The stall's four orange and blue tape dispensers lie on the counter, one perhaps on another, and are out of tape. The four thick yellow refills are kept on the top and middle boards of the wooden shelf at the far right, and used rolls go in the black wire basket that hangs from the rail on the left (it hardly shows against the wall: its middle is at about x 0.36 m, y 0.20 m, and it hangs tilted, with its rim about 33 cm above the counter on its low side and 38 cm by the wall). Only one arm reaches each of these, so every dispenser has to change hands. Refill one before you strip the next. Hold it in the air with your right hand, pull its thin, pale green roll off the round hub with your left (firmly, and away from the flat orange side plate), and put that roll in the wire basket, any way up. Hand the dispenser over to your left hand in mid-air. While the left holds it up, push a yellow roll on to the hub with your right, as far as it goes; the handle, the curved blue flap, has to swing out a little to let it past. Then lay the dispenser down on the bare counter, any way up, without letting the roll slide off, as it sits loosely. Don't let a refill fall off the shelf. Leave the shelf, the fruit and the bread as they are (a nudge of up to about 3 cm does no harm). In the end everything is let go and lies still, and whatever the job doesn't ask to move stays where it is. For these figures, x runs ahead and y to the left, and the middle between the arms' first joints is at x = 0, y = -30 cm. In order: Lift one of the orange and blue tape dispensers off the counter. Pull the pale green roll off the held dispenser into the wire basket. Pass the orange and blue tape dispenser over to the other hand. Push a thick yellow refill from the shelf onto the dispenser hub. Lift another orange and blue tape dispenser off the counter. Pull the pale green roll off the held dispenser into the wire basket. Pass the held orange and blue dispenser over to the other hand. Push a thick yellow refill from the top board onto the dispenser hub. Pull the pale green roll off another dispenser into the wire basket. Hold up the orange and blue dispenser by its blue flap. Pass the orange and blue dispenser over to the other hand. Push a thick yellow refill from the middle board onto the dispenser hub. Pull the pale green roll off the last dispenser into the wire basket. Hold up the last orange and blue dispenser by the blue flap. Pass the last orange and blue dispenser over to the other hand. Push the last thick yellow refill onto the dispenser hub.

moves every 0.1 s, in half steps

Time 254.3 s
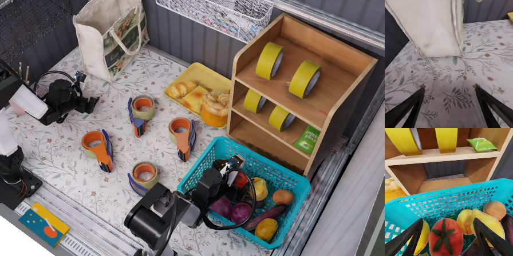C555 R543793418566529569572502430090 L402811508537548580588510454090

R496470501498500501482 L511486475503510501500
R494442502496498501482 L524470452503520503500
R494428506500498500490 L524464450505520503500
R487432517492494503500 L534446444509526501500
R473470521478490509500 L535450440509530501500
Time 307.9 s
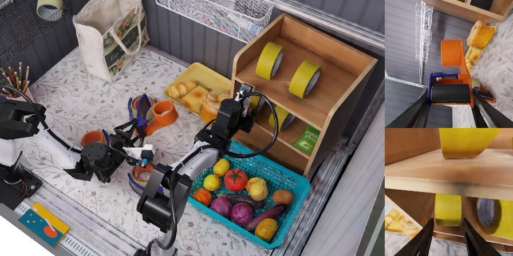C555 R548758459550528582585497448051 L459775444556497583523596487061

R505486503
R503488501
R503494501
hold
hold
hold
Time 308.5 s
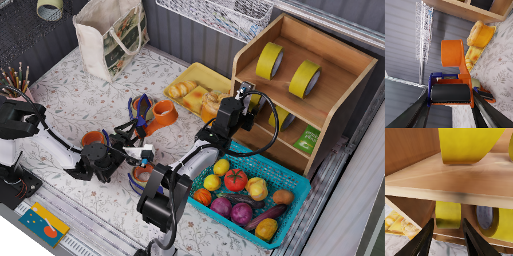C555 R549756459551527582585497448051 L459775444556497583523596487061

R500502500500500500460
R500502500500500500460
R500502500500500500460
R500502500500500500460
R502502499500500500460
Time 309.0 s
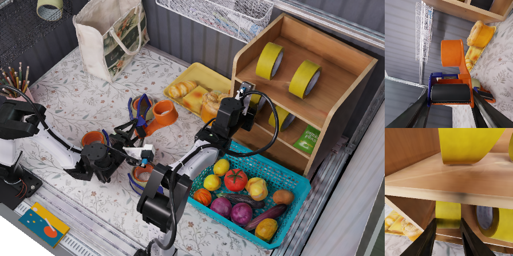C555 R549756459551527582585497448042 L459775444556497583523596487061

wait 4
R492494494
R484486490
R466484467
R451482442
R437474430504496505490
R430468435508492510490
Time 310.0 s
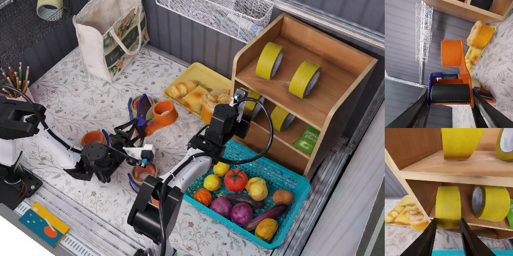C555 R543755450551529581585497448042 L459775444556497583523596487061

R432464447510490511490
R431460462516482522490
R429456475517476532490
R427454490519470540490
R427454497519466544490
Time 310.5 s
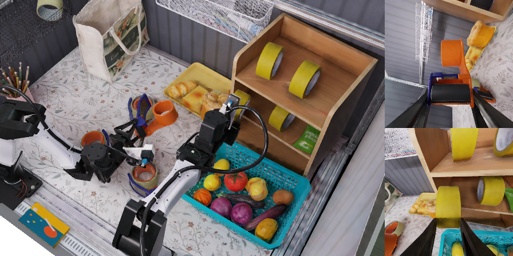C555 R531749442538532587589514456042 L459775444556497583523596487061

R432444504519466544490
R437432506519466546490
R434426509519466546490
R431428508518466547490
R424438512514464548490
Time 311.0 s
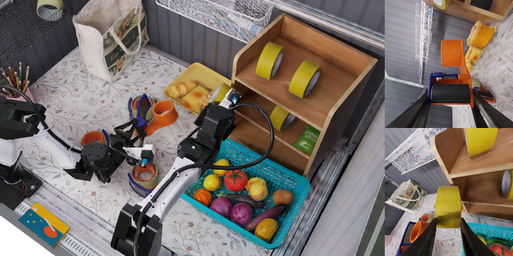C555 R520741443514533593586542472042 L459775444556497583523596487061

R420448514510462549490
R418458521508462550490
R418470525504462549490
R416482532498462551490
R410488534495460550490
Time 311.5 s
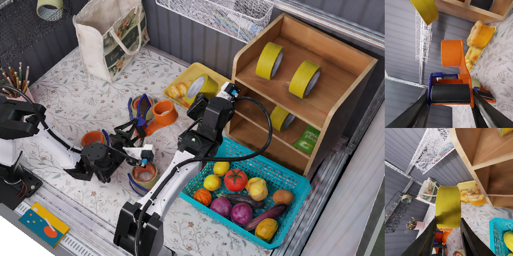C555 R508736446489532594574565486042 L459775444556497583523596487061

R402494541495460548490
R398502542495458548490
R422500532497468535490
R425502535498470532490
R426498537499470530490
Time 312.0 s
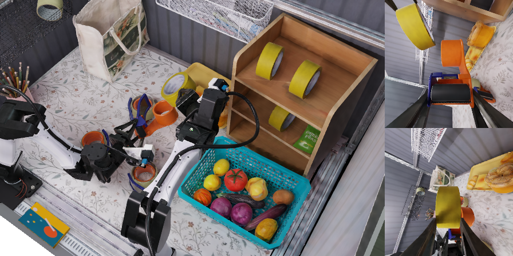C555 R494740452466533588558581492042 L459775444556497583523596487061

R427496539501470527490
R431496540502470525490
R440492535502474520490
R447486530506476517490
R449484525507476515490
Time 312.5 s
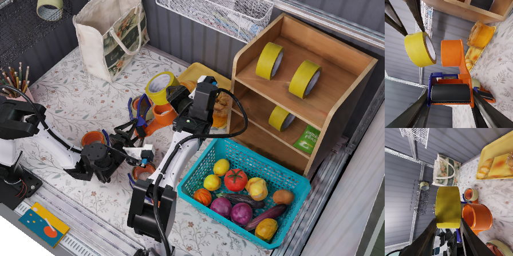C555 R483744458453533582547588492042 L459775444556497583523596487061

R458482520508480512490
R467486515509482510490
R473490513509484508490
R477494512509486508490
R476502510508486506490
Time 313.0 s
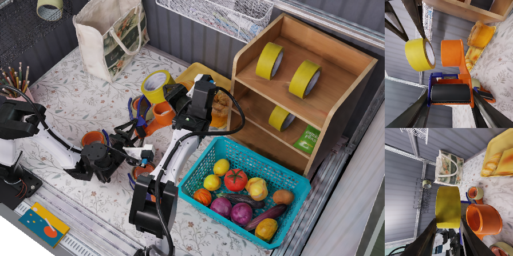C555 R481744460449530580544590494042 L459775444556497583523596487061

R476508510506484506490
R475514508504484507490
R477514506502486506490
R478512503502488506490
R478506503504488505490
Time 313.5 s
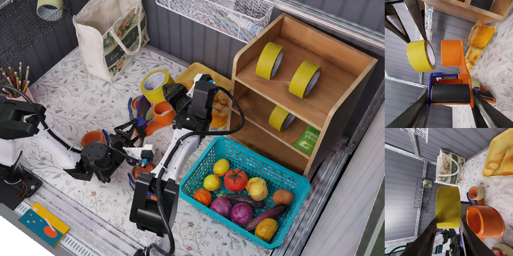C555 R480745461447529580543590495042 L459775444556497583523596487061

R478506503504488505490
R477504501504488505490
R479504501503488503490
R482506502503490503490
R490504501501492502490
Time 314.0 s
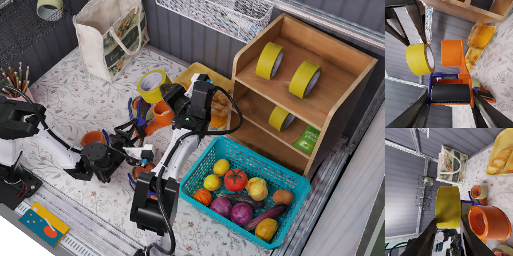C555 R478746461443527578542591498042 L459775444556497583523596487061

R496502501
hold
R500496500
R502494499
R502494499
R502494499
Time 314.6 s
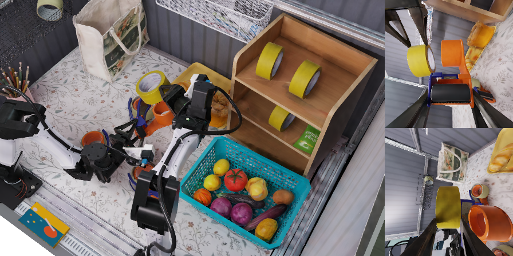C555 R477747461442527577541591499042 L459775444556497583523596487061

R502494499
R502494499
R502496499
R502496499
hold
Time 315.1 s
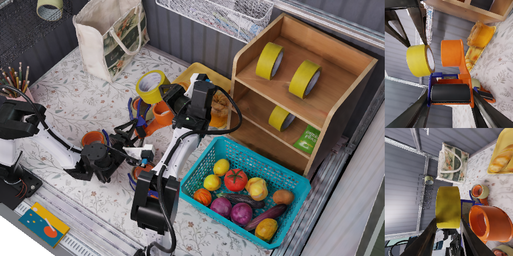C555 R477746461442527577542591499042 L459775444556497583523596487061

hold
hold
hold
R501502496494504500490
R501504491487508500490
